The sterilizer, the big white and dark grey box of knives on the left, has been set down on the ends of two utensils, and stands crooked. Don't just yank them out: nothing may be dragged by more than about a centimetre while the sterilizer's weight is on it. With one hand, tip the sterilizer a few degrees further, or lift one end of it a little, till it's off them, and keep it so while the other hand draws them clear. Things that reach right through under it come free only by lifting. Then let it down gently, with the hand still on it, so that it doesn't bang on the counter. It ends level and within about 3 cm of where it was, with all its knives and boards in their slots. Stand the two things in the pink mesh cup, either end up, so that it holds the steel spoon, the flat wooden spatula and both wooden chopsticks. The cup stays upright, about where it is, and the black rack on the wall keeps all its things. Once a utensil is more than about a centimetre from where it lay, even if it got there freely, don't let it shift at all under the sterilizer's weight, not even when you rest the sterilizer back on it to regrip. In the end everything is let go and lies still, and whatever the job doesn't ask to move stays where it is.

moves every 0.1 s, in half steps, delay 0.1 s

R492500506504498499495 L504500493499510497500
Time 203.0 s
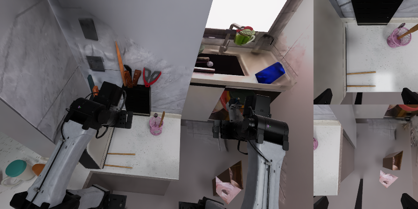C551 R574639327506588547600497492095 L462633338507587549600497491095

R486502512508494501495 L508498488499520496500
R460514508510486501494 L491496476500522494500
R437520501511478504500 L469494467502520492500
R420524496513472504493 L454492460504516493500
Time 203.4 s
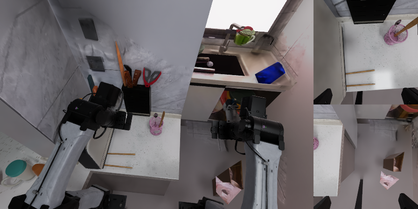C551 R570643328503588548600497499087 L459633335512587548599494486095

R417524497515472507495 L451492457506516495500
R440514504513480506500 L472498468503514497500
R439514506513480506495 L472502468503514499500
R433518506515478507495 L469504467502512501500
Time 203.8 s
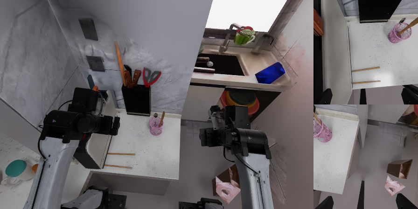C551 R559647326496586551599498512080 L452631330515585551598493483095

R436518503512480508500 L470504469502508501500
R435518500512478508495 L472500464506510502500
R429516505512478508495 L472500462505510504500
R432518502510478507500 L474502464503508503500
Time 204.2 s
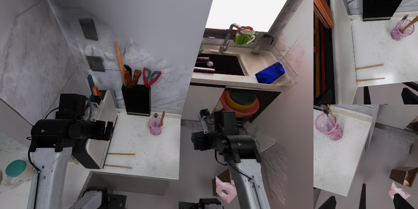C551 R550652326488584552597499523074 L445631326514584553598494483095

R429518500512476508494 L474502462505508506500
R426518502512476508494 L475506461505510506500
R430516501512478510500 L478506464505508506500
R429516500512478510493 L480506462504510508500
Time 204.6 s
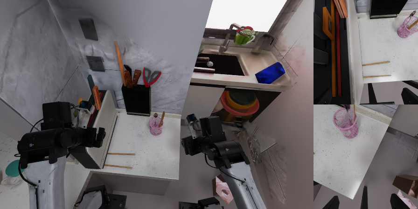C551 R539658324479583552593501536067 L439631320510582556599498485095

R424516501512476510493 L480510462504510508500
R427512500512476510500 L482512465504508508500
R425512499512476510494 L485520468500508506500
R420514500512476510494 L486522470498508506500
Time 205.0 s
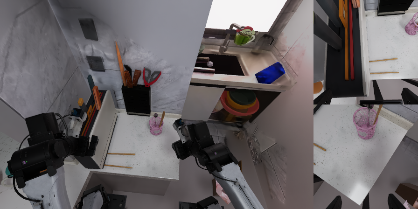C551 R528663323470581550587502549059 L434632313505581559599504487095

R425514497512478510500 L487520475497506503500
R423514499510476509493 L488522479496506501500
R420516500510476509493 L489524482495506496500
R424516501510478509500 L492524485495506496500
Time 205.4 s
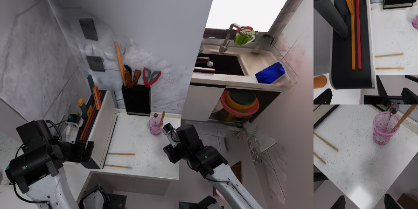C551 R516667321461579548580502560050 L429635309501582557599506490095

R421520498510476509494 L493524487494506492500
R417518497510474509494 L495526490495506490500
R422514496508476509500 L494526492495504490500
R418514495508474509494 L495526494495504488500
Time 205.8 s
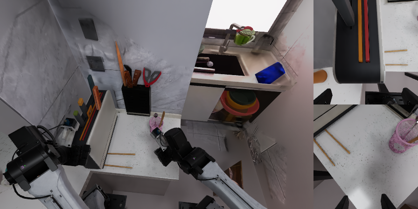C551 R504672320454577544571502570043 L426639307500584554600505492095

R414516492510472509494 L497522497495504488500
R421516492508474509500 L497518497496504486500
R420520489508472509500 L499516497496502486500
R415520490509470511500 L497516497498500487500
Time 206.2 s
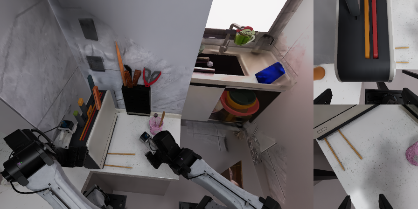C551 R493676318448576539562502579038 L423642306502586551600501494095

R421516490509470511500 L501514496498498487500
R418520487510468509500 L504510499499500489500
R414520487510468509500 L510506501501504492500
R420518487510470509500 L512504502502504492500
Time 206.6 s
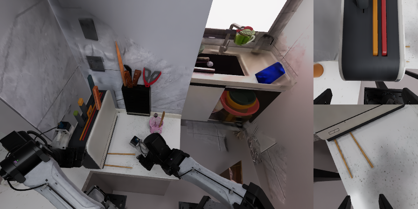C551 R482681316442574533551501586038 L421643305503587549600499496095

R420522487509468511500 L512502502502504492500
R415518490510466514500 L512502502502502492500
R421516490508468513500 L512502502502502492500
R420524487509466511500 L510502501502502494500
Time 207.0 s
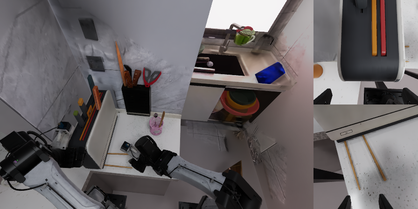C551 R471690313437574524537500593038 L422644305505587550600497495095

R418522489511466512500 L508502501
R415520490510466514500 L504500501
R418528495508468513500
R425534499508470513500
